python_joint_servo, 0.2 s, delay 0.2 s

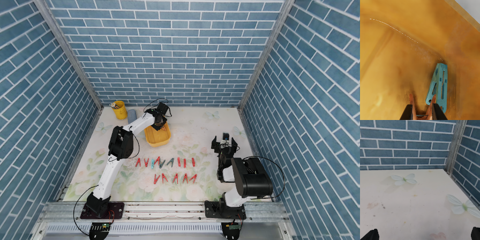R joints 1 89 10 71 13 -4, 359 -341 128, 97 -22 -13, -20 -97 11, 92. L joints -28 145 127 -49 -14 -77, 532 66 40, 46 2 -89, 70 -63 34, 21. Camera -127 -67 879, 64 -1 -77, 0 -100 1
right.servo_j([0.018, 1.548, 0.175, 1.243, 0.225, -0.075])
right.gripper.move(0.092)
left.servo_j([-0.490, 2.537, 2.222, -0.847, -0.239, -1.338])
left.gripper.move(0.021)

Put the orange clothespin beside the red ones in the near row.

left.servo_j([-0.489, 2.544, 2.209, -0.837, -0.240, -1.345])
left.gripper.move(0.022)
